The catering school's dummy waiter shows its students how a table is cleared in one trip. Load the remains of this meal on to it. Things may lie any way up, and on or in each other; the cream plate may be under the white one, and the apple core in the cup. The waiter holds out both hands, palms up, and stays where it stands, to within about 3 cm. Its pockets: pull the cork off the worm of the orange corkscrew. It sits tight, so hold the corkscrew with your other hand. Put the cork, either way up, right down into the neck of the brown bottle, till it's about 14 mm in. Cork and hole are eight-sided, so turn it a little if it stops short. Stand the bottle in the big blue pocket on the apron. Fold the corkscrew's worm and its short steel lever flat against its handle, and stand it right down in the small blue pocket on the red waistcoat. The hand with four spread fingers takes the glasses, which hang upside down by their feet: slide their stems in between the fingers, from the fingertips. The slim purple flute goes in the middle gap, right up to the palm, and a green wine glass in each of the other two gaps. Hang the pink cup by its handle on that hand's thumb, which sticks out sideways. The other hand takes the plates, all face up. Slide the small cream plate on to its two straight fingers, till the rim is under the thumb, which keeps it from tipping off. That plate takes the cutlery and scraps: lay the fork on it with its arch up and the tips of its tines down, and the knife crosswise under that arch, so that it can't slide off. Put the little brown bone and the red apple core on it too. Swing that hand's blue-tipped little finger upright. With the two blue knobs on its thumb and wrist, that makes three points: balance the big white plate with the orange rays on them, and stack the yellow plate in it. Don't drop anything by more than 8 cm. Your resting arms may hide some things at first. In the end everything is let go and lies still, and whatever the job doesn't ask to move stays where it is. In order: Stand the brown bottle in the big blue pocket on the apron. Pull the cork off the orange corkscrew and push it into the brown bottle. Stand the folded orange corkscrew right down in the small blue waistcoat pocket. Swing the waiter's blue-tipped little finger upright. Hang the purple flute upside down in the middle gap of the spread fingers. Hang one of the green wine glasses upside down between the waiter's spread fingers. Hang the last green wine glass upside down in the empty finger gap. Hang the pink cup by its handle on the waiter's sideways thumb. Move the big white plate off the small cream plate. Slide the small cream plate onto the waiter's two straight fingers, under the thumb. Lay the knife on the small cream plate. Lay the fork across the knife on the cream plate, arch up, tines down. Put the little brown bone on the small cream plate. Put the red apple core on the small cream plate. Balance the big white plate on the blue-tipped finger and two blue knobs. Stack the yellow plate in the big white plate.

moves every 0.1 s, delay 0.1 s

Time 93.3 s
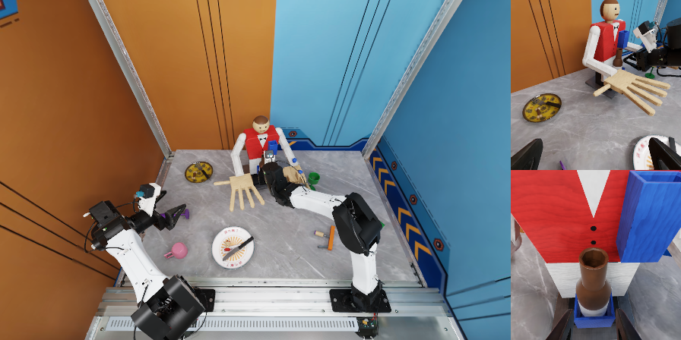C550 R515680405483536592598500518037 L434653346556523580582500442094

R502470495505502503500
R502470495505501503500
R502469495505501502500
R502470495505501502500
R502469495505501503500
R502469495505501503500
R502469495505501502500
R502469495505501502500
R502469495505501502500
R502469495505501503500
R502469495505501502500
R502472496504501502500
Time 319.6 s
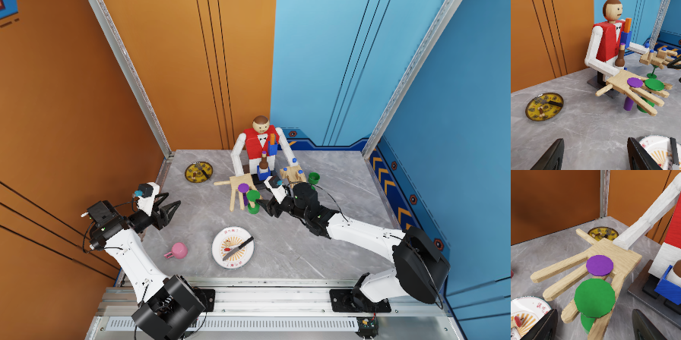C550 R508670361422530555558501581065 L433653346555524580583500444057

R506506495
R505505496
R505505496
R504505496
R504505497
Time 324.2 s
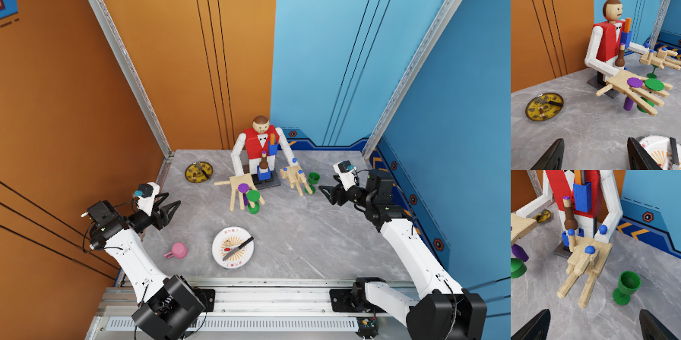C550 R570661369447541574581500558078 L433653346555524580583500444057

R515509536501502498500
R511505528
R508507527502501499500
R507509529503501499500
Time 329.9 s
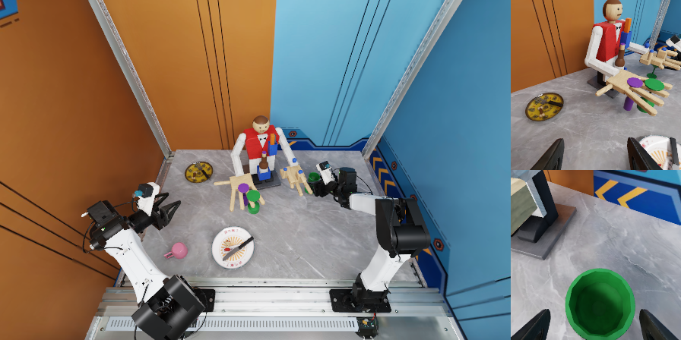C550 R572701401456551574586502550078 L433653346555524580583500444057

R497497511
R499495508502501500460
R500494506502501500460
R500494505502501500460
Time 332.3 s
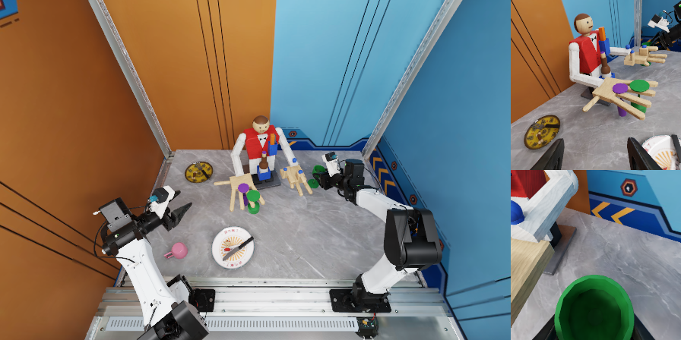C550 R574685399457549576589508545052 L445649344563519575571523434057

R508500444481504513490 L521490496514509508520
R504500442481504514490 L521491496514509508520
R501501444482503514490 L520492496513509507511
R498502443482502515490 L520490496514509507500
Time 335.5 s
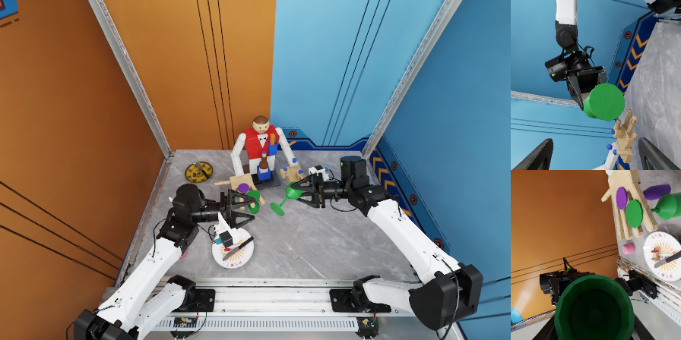C550 R532647348406529515525594477052 L501642331599505510497598481076

R490489500495497505490 L500489506506497499500
R492489499495497505490 L500490506505497499500
R492489498496497504490 L500491506505497499500
R492489498496496504490 L500491505504497499500
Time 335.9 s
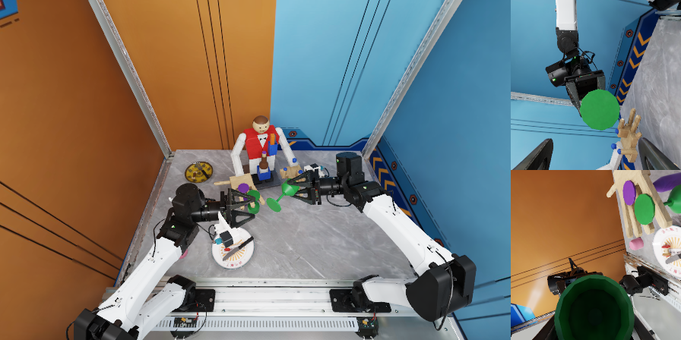C550 R530646350404526512522593472052 L501641332599505510497599484076

R491490498496496504490 L500491505504497499500
R494492498498497503490 L500491505504497499500
R497494496499498502490 L500491505504497499500
R499494495 L500491505504497499500
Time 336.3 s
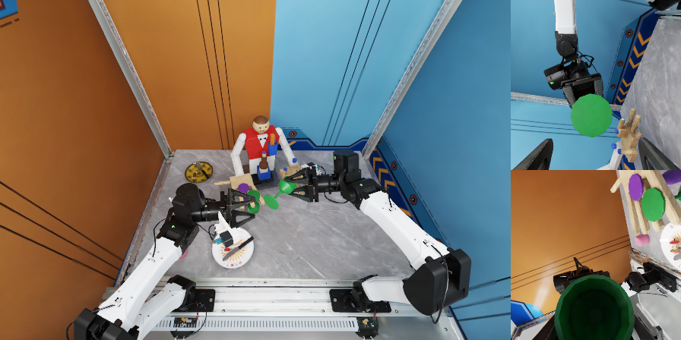C550 R527644351403524510520593468052 L501641332599505510497599484076

R499494495 L500491505504497499500
R499495495 L500491505504497499500
R499495495 L500492504503497499500
R499495495 L500494504502498499500
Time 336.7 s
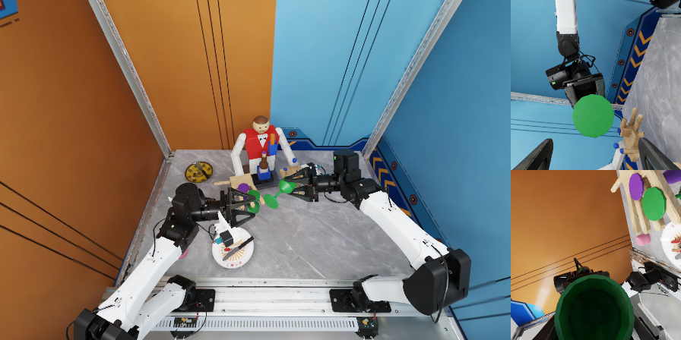C550 R527644351403524510519593467052 L501640332599504511498599485076

R499495495 L500497502
R499495495 L500498502
R499495494
R499495494
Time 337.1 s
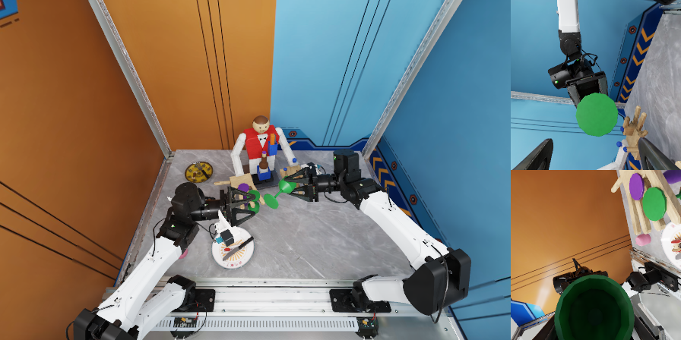C550 R527644351403523510519593467052 L501639333599503512498599487076

R500496495
R500496496
R500496496
R500496496
R500496496
R500496496
R500496496
R500497496
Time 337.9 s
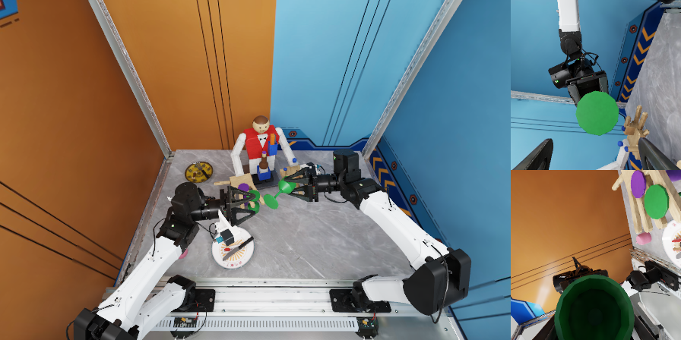C550 R527643350403523509519593468052 L501638333599503512498599487076

R501498497
R501498498
R501498498
R501498498
R501498498
R501498498
R501498498 L510501503501501499500
R501499498 L518502505501501498500
L518502505
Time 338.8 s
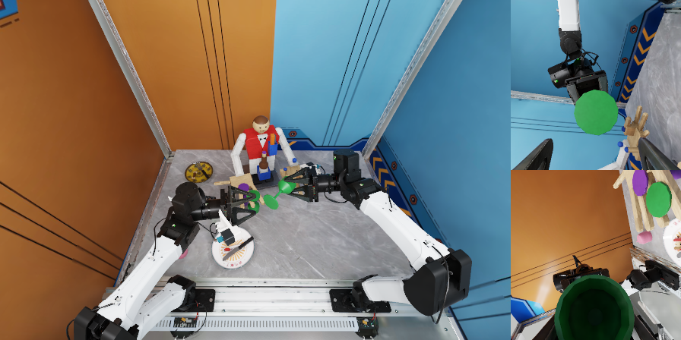C550 R527643350403523508519593468052 L503639333599503511499599487076

L516500505
L514498504
L515499503
L510498503
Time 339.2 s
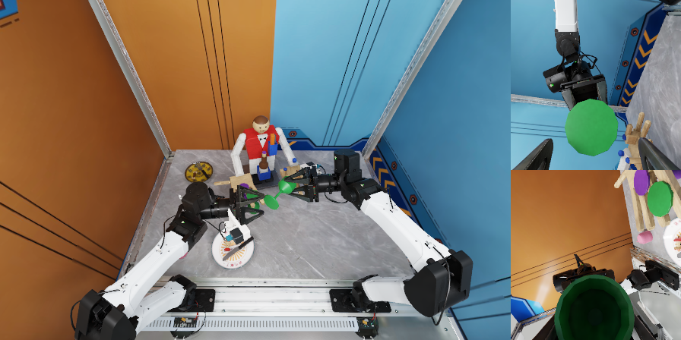C550 R527642349403522508519593469052 L509640334599502510499599487076

L507498504501499498500
L507498503
L509498502
L510499501
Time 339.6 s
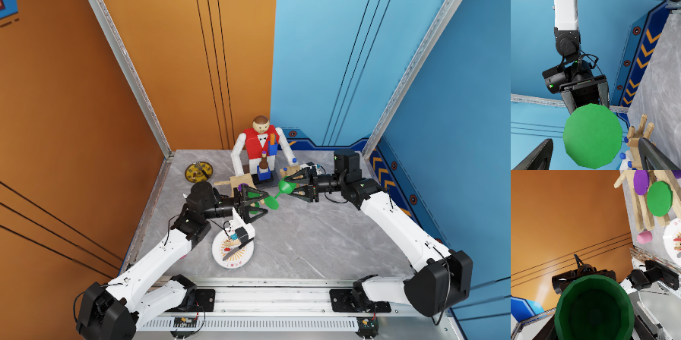C550 R527643349403523508519593469052 L512640335599501510500599487076

L509498502
L507498502
L504498501
L502498500
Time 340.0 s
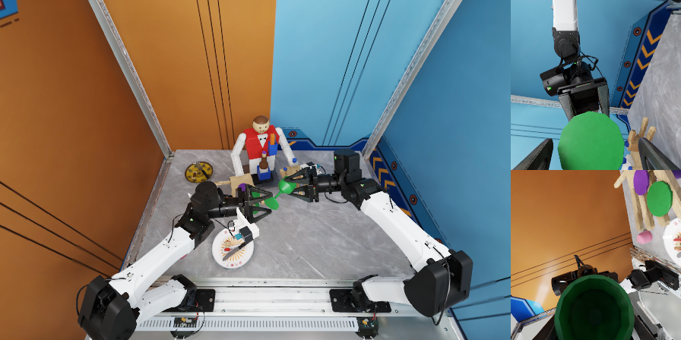C550 R527643349403523508519593469052 L514640335599501510500599487076

L501498500
hold
hold
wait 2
L501499499501500500460
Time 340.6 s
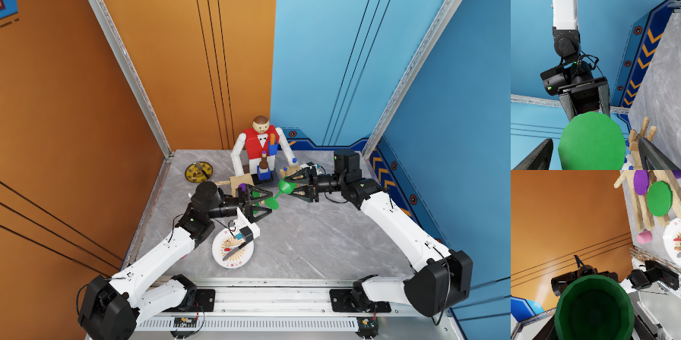C550 R527643349403523508519593469052 L514639335599501511500599487076

L500499500501500500460
L500500500500500500460
L500501500500500500460
L500501500500500500460
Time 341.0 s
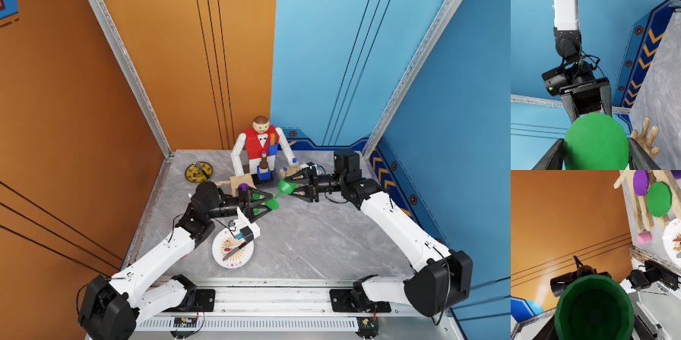C550 R527643349403523508519593469052 L514639335599501511501599488055

L500501500500500500460
hold
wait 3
R500500500500500500524
R500500500500500500524
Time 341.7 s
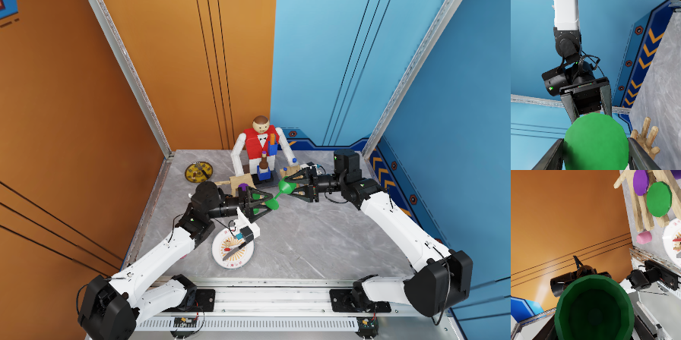C550 R527643349403523508519593469052 L514639335599501511501599488055

R500500500500500500521
hold
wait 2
R512498500
R524495499
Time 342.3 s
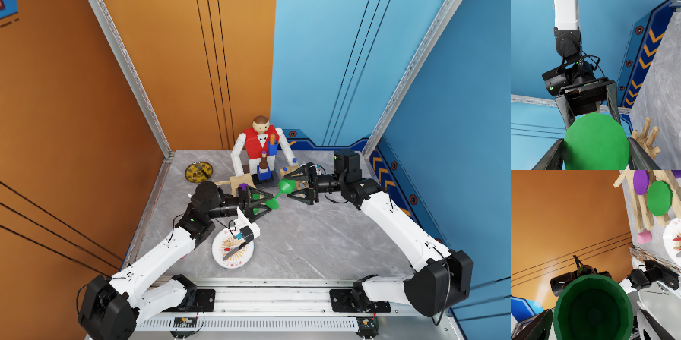C550 R527643349403523508519593469074 L514639335599500511501599488055

R534492497
R538488495
R535489492509499498500 L493505496493496501490
R531494491516499496500 L486508493486493502490
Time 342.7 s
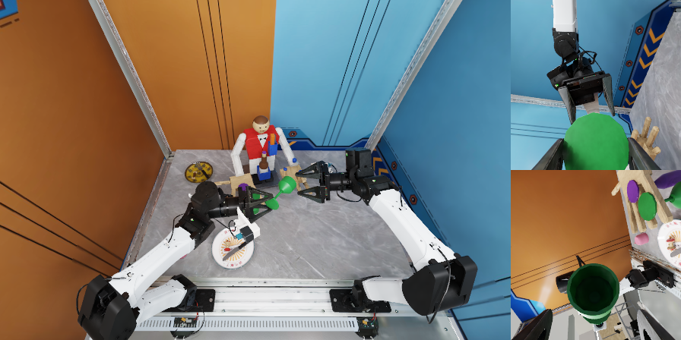C550 R537641351403523511518593469074 L514639335599500511501599487055

R529500491520500493500 L480511489480490503490
R528500492524500492500 L477512487476488503490
R528499493526501491500 L477518489474487503490
R528500494527502490500 L477525490471486504490
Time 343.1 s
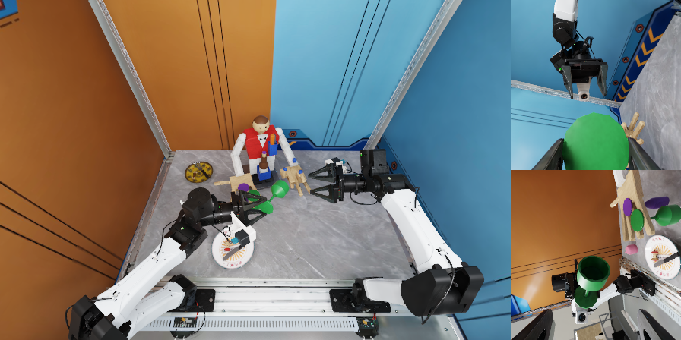C550 R547641350405526518523596485074 L509639331598503520502596474055

R528502495526503489500 L478529491470486505490
R528505497526503488500 L478529491470486505490
R528509498525504487500 L479530491471486504490
R528513498523504486500 L479532492471486504490
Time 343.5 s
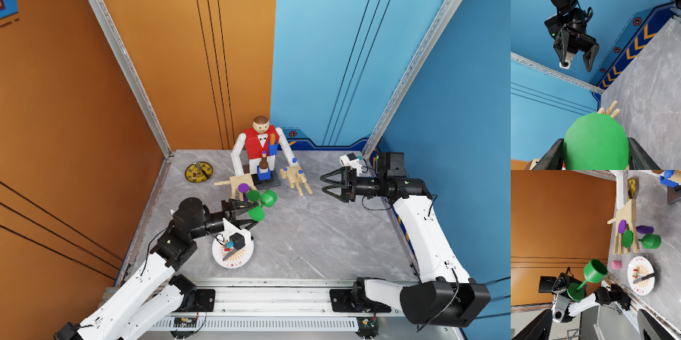C550 R556639349409528530532594511074 L502644328594511531505588452055

R528515497522504486500 L480534493471486504490
R528515497522504485500 L480533494471486504490
R527516497522504485500 L481533494471485504490
R527516497521504485500 L482533495472485504490
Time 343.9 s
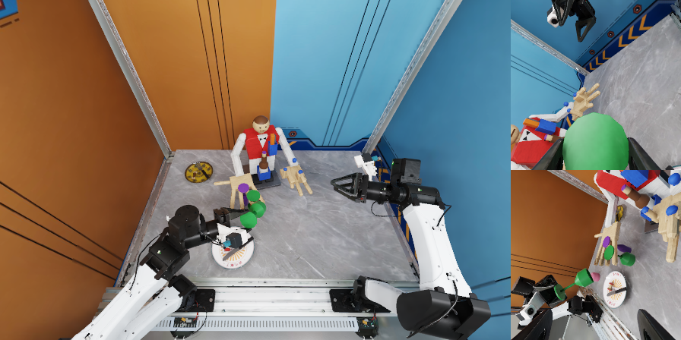C550 R566641349415530542545584531074 L496651326589523540511573433055

R527516497521504484500 L483531496473485503490
R528516497521504484500 L483528499474485503490
R527517497521504483500 L485527501475484503490
R527516497521504483500 L486523502476484503490
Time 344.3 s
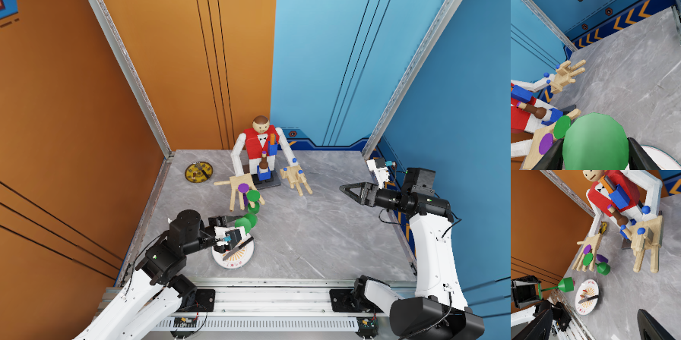C550 R575644348422531555558568544074 L491660324582536545520555419055

R527515497521503482500 L488520505476484503490
R528514498521503482500 L489517508477484502490
R528514498521502482500 L491513511478484502490
R527514496520502482500 L491511513479483501490
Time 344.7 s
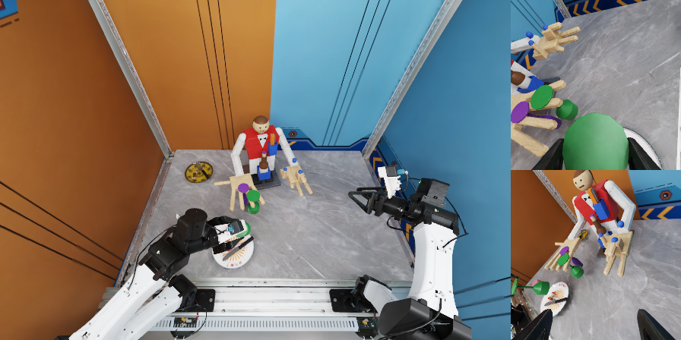C550 R585647348432531566572546552074 L488668326573551546531535412055

R526512495521501483500 L491509517479483501490
R525511495521501483500 L490509520480483500490
R526511495521501483500 L489508524480483500490
R524509495520501483500 L490506523481485499490
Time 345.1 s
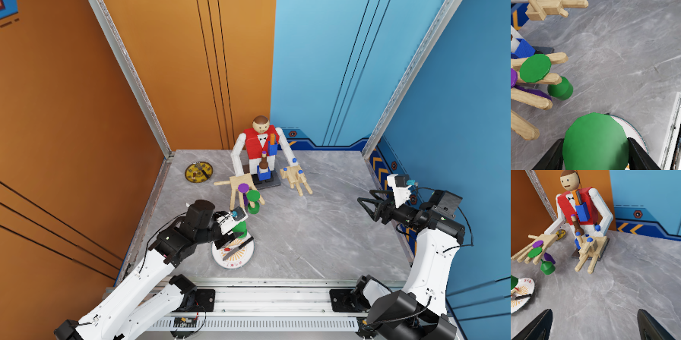C550 R595651347442529576581522554074 L486674331563564544546516412055

R516506496515499487500 L493501516486490498490
R506503497510497493500 L497495512493495497490
R499501498505497498500 L499493510497499496490
R498503498502498501500 L500492511499501497490
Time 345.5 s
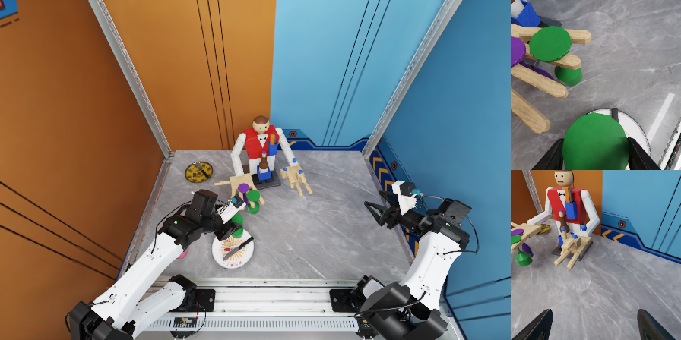C550 R601652346447526581584501555074 L484677338556572542556504418055

R498504499500499503500 L501492512500501497490
R498504498499499503500 L503490510501502497490
R498503498499499503500 L503488510502503497490
R498502498499499504500 L502488511503503497490
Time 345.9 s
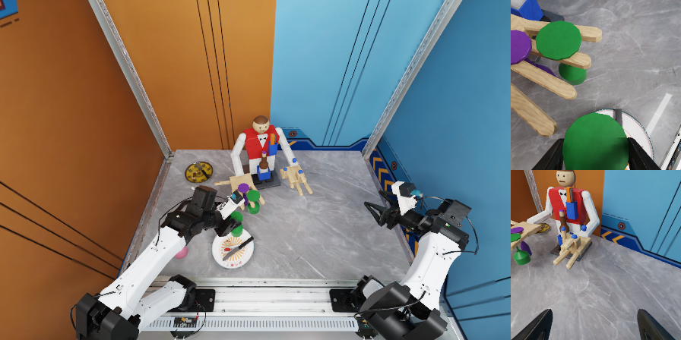C550 R601652346447525581583498555074 L483679341555573540559500419055

R498502498498499504500 L502488511503503497490
R498502498498499504500 L503489509503503497490
R498503498498499504500 L503488506503503498490
R498502498498499505500 L504488504503503498490
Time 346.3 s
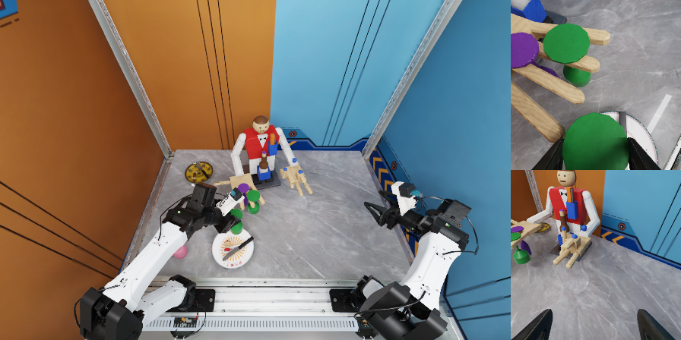C550 R601652346447525581583497556074 L483679343555573540559500419055

R498502498498499505500 L503487503503503498490
R498502498498499505500 L503489502503503498490
R498503498497500505500 L503490502503503498490
R499503498497500505500 L502490502503503498490
